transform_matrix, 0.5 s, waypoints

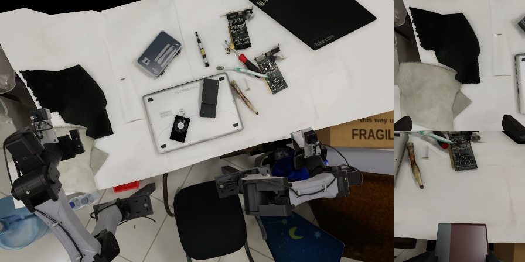R 105 -432 446, 75 1 -66, 6 -100 5, 39. L 274 281 633, 49 2 -87, 1 -100 -2, 92. Camera 144 -79 1554, 6 -2 -100, -23 -97 0
right matrix: 0.655 0.056 0.753 0.105 0.078 -0.997 0.007 -0.432 0.751 0.054 -0.658 0.446; gripper: 0.039
left matrix: 0.873 0.006 0.488 0.274 -0.006 -1.000 0.023 0.281 0.488 -0.023 -0.873 0.633; gripper: 0.092

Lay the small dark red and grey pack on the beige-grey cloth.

right matrix: 0.608 0.430 0.668 0.216 0.278 -0.903 0.328 -0.273 0.744 -0.013 -0.668 0.449; gripper: 0.029
